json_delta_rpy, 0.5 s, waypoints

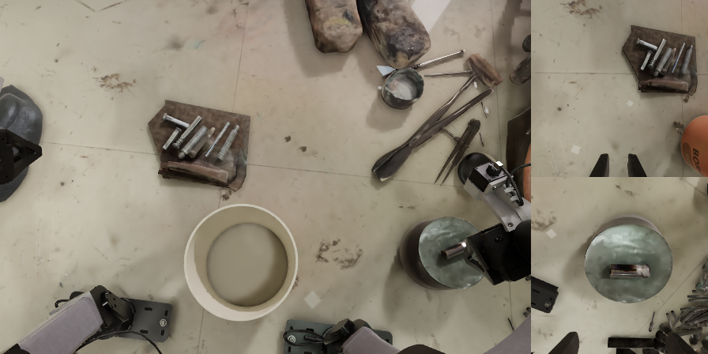R 188 -390 203, -2 1 -100, 48 -88 -2, 67. L 240 302 261, 43 -18 -89, 0 -98 20, 15. Camera 111 -59 749, 26 3 -97, 12 -99 0

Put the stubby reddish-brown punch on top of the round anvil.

{"right": {"position": {"x": 2.1, "y": -0.3, "z": 2.0}, "rotation": {"roll": -0.1, "pitch": -0.6, "yaw": -0.1}}, "left": {"position": {"x": 0.3, "y": -0.3, "z": -0.1}, "grip": 0.16}}
